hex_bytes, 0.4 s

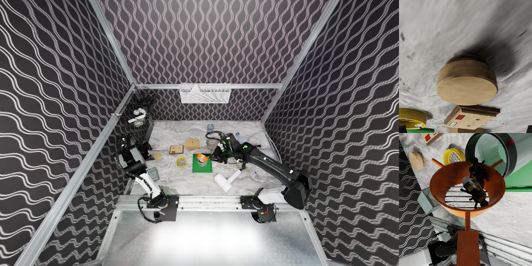R 69 682 342, -69 71 10, 66 69 -32, 16. L -373 803 442, 38 91 17, -41 0 91, 92. Camera 887, -1 78 63, 100 1 0

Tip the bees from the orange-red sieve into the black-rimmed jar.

8DA80D7B686B6C392DE6E80080080080080080000E
